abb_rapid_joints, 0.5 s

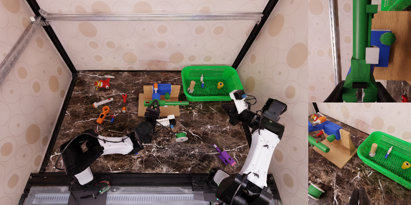R joints -29 65 64 -52 -55 -51, 293 -339 272, 75 49 -46, 56 -83 4, 0. L joints -59 101 45 57 -44 90, 336 -23 208, 97 -25 2, 2 -1 -100, 42. Camera -89 -15 912, 53 0 -85, 0 -100 0
T_ROB_R: MoveAbsJ [-29.0,65.4,63.7,-51.7,-55.3,-51.0], vmax, fine, tool0;
T_ROB_R: g_MoveTo 0.0;
T_ROB_L: MoveAbsJ [-59.4,101.1,44.9,56.7,-44.0,90.4], vmax, fine, tool0;
T_ROB_L: g_MoveTo 42.0;

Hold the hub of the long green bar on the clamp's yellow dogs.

T_ROB_R: MoveAbsJ [-11.9,68.9,67.2,-41.5,-47.6,-42.3], vmax, fine, tool0;
T_ROB_L: MoveAbsJ [-59.4,101.1,44.9,56.7,-44.0,90.5], vmax, fine, tool0;
T_ROB_L: g_MoveTo 0.0;
